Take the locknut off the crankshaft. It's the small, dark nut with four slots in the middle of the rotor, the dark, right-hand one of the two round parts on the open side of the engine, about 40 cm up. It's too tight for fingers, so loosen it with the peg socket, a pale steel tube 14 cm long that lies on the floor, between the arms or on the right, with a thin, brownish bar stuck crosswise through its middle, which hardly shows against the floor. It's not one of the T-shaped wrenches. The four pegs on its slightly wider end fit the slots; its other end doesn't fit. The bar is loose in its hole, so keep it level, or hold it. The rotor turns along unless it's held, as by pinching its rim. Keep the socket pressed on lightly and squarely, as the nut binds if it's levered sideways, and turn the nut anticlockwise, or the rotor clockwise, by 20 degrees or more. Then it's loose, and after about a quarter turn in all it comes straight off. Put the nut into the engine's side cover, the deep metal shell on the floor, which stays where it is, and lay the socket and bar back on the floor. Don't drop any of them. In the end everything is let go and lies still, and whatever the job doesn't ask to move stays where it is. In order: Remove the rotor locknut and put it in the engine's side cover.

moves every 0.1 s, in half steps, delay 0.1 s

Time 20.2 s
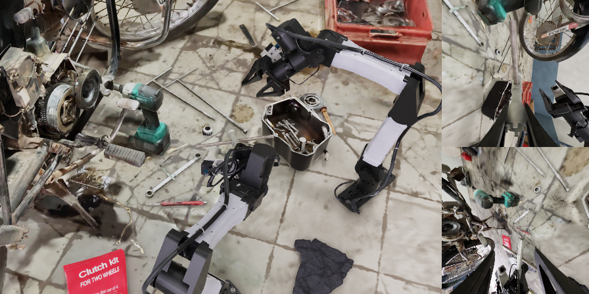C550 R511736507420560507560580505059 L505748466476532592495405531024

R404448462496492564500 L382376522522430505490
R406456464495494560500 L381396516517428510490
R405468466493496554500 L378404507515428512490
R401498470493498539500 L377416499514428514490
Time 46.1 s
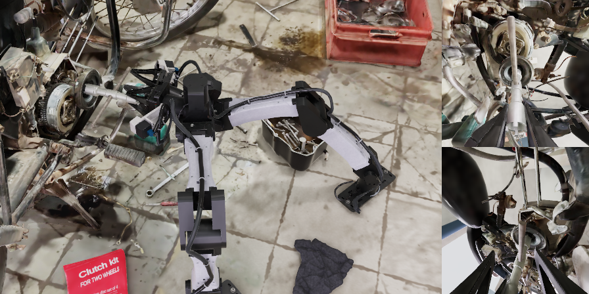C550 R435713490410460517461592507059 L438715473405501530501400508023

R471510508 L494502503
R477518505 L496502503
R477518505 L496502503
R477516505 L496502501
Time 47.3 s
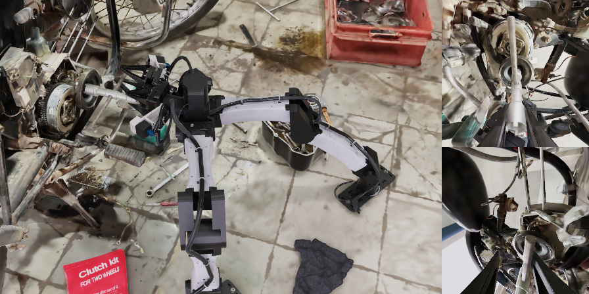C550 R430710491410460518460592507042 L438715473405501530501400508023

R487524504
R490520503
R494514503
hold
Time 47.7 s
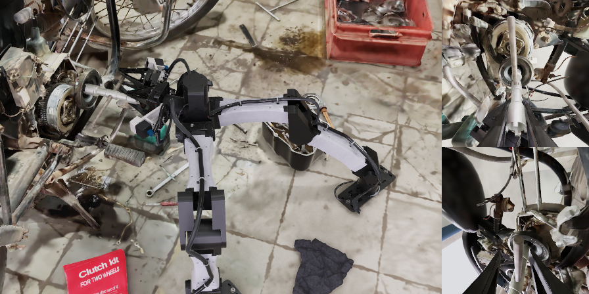C550 R429714491409462519462592507042 L438715473405501530501400508023

R502496500
R502496500
hold
L500502502
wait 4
R500498500500498500460
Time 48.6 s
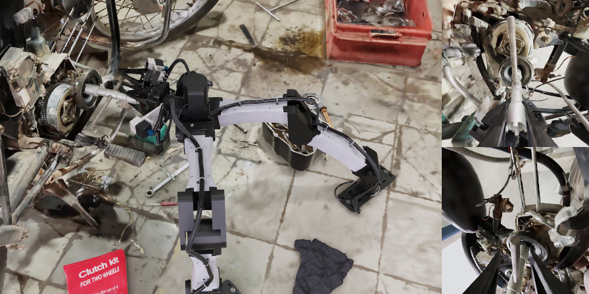C550 R429714491410462519462592507042 L438715473405501530501400508023

R500498500500498500460
R500498500500500500484
R504494500500500502491
R504494500500500502491
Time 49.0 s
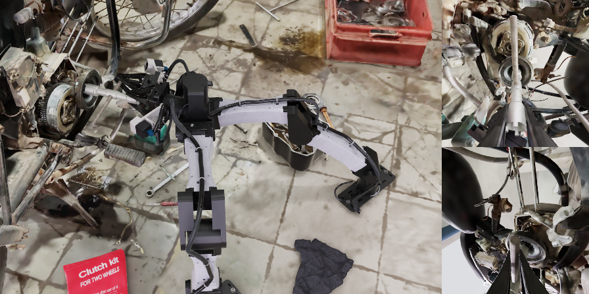C550 R429714491409463519463593506010 L438715473405501530501400508023

R502494500500500502491 L498502502
R502494500 L498502502
R502494500 L496502501
R502494500 L496502501
R502494500 L496502501
R502494500 L496502501
R502496500 L496502501
R502496500 L496502501
L496502501
L496502501
L496502501
L496502501
R500496502 L496502501
R498496504 L496502501
R497496506 L496502501
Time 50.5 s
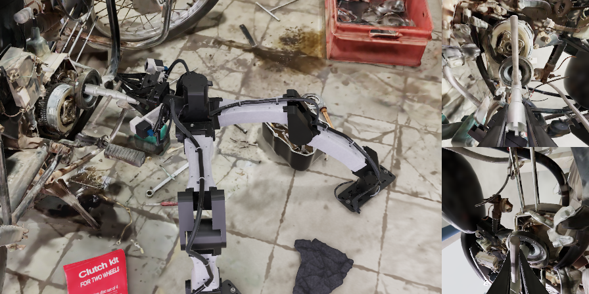C550 R429714492409462519463593506010 L438715473405501530501400508023

R495496507 L496502501
R497496508 L496502501
R497496508 L496502501
R499496508 L496502501
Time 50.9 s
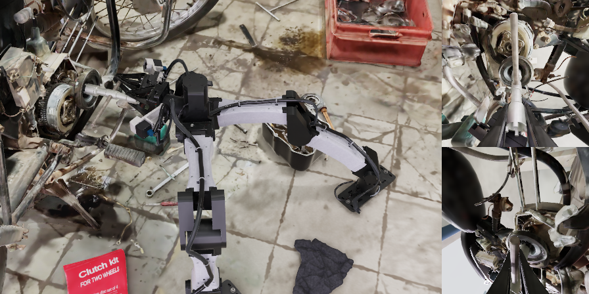C550 R428714491409462518462592506010 L438715473405501530501400508023

R499496508 L496502501
R499496508 L496502501
R499496508 L496502501
R501498510 L496502501
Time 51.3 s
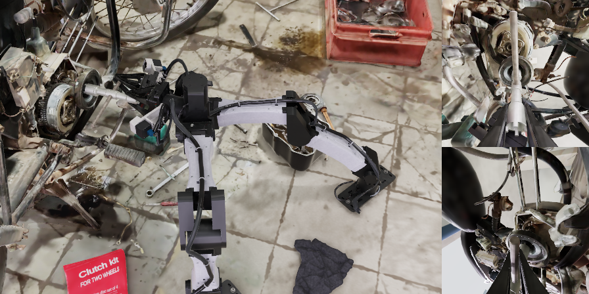C550 R428714491409462517462592506010 L438715473405501530501400508023

R501496510 L496502501
R501498510 L498504502
R501496508 L500502502
R501498508 L500504502498500500514
R501498508 L498502502498500500509
R501498508 L500504502498500500506
R499498506 L511516509492506499500
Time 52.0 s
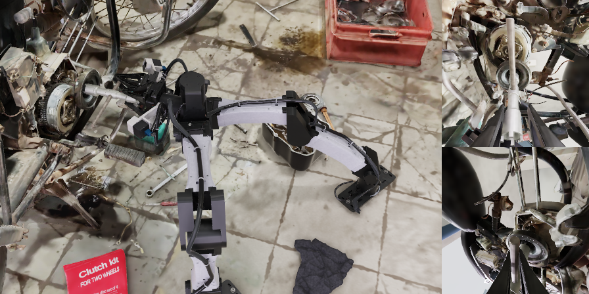C550 R428713491409462517462592506010 L436713472404500528501400506032

R499500506 L515516512492506499500
R499500506 L515516512492506499500
R499504506 L513514510494506499500
R499504506 L509512509496504500500
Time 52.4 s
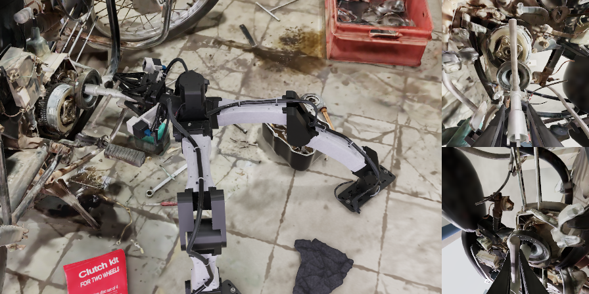C550 R428713491409461517462592506010 L436714472404501528501400507031

R499504506 L509512507
R499504506 L509512507
R499504506 L505512505
R499504506 L502510502
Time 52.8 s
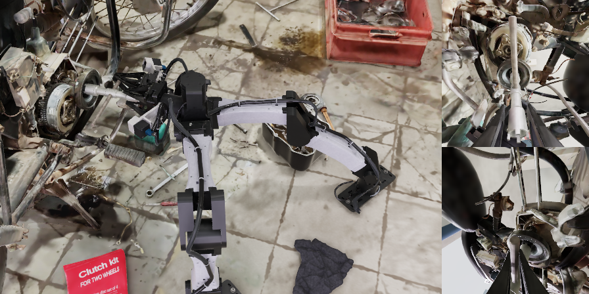C550 R428713491409461517462592506010 L437714473404501529501400507031

R499504506 L500510502
R499504506 L500510502
R499504506 L500510502
R499504506 L500508502
R499504506 L500504502
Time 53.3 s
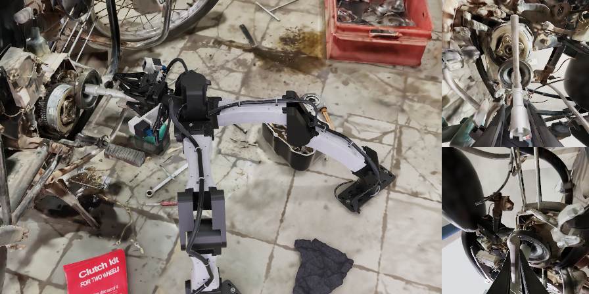C550 R428713491409461517462592506010 L437715473404501529501400508031

R499504506 L500504502
R499502506
R499502506
R501502506
R501502506 L500502502500500500504
R499504506
R499502506
R501502506
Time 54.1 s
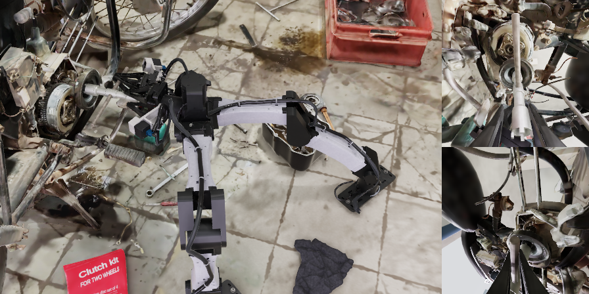C550 R428713491409462517462592506010 L437715473404502529501400509035

R501502506
R501502506
R501502506 L506498497500500500510
R499502506 L513498496500500500510
R501502506 L530496490500500500510
R501502506 L543494481500500500506
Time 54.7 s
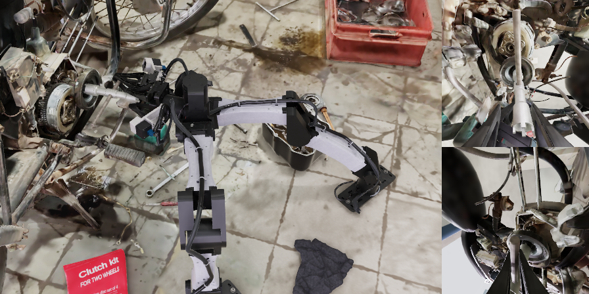C550 R428713491409462517462592506010 L440716474405502531501400510047

R499502506 L543486465489498505500
R499502506502502498491 L537472448483496508500
R501498506506502499491 L516456433462494513494
R501496506510502497491 L499444425447494520494
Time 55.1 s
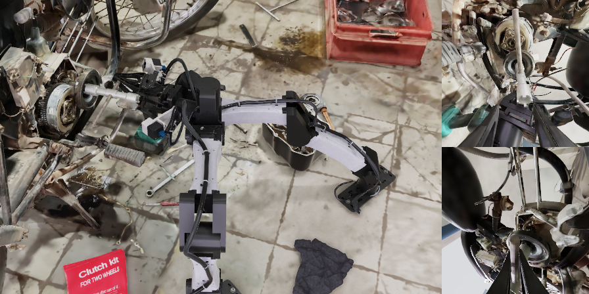C550 R428713491409462517462592506010 L447717471406503533504402521047

R501492504517502496491 L483438421435494524491
R501490506521502495491 L477436423424496527494
R501488506521502495491 L470446432418502530494
R503488508521504495491 L465448443417506532500
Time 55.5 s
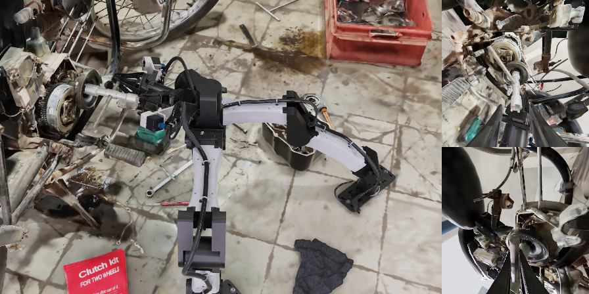C550 R427712490408463513465593513010 L445709461405502532517419557037

R503490510519504496491 L462458461417516532500
R503490510514504498491 L464472477415524534500
R503492510510504499491 L465480492415530534500
R505494511508504499491 L466484498415534534500
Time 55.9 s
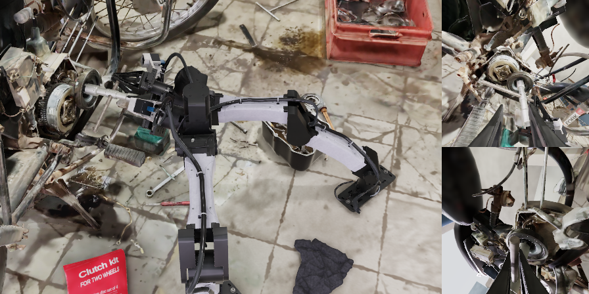C550 R427712489407464511466593517010 L438707457408504540533453582036

R504494513506504501491 L468482502417538532500
R503494512506504501491 L471474503421540533500
R503496512 L474458501427542533494
R504494513 L476444499433544534494
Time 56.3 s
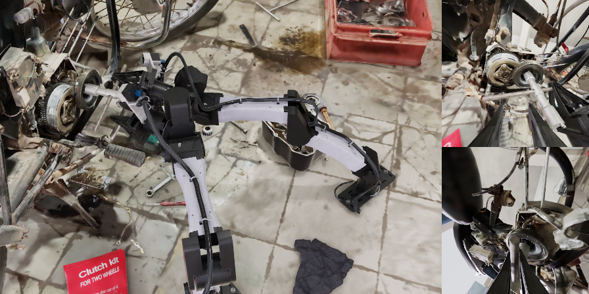C550 R427712489407464511466592518010 L431711458415515551551498586032

R503496512 L476442501435544534500
R503496512 L477448505435544534500
R504496513 L474458515442540531500
R504496513 L469464520450536530500
